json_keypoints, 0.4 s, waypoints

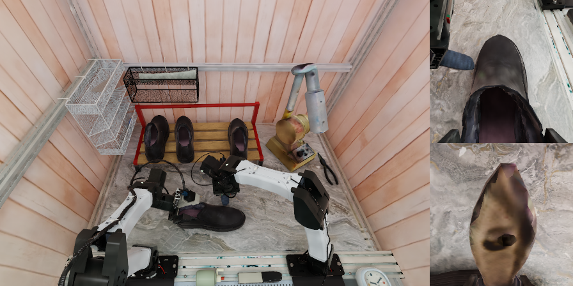R 268 22 86, 22 -1 -97, 7 -100 3, 33. L 171 142 119, -3 -84 -54, -100 4 0, 68. Camera -120 78 871, 64 -2 -77, -1 -100 1
{"right": {"points": [240.7, 23.4, 202.8, 265.8, 48.6, 85.2, 269.4, -4.3, 86.6]}, "left": {"points": [175.2, 243.1, 184.3, 127.3, 144.1, 119.1, 215.4, 140.7, 119.0]}}

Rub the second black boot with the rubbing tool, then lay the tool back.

{"right": {"points": [197.7, -4.3, 188.5, 235.8, -19.9, 75.4, 240.0, -38.6, 81.1]}, "left": {"points": [176.5, 244.1, 183.0, 150.9, 145.0, 115.9, 198.6, 143.7, 116.5]}}
